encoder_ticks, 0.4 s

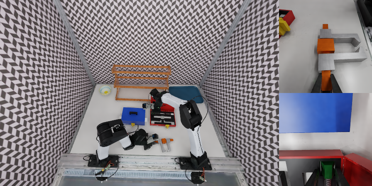R joints 31 126 98 -55 -9 -56, 372 -50 41, 2 20 -98, 100 -4 1, 30. L joints -63 108 23 53 16 11, 132 -54 15, 12 -85 -52, -99 -14 0, 14. Camera -139 46 908, 64 3 -77, 3 -100 -1
2398,3480,3164,1425,1949,1409,30,1334,3281,2304,2653,2228,2172,14

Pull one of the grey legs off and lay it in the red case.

2396,3451,3185,1377,1948,1406,28,1334,3281,2304,2653,2230,2172,0
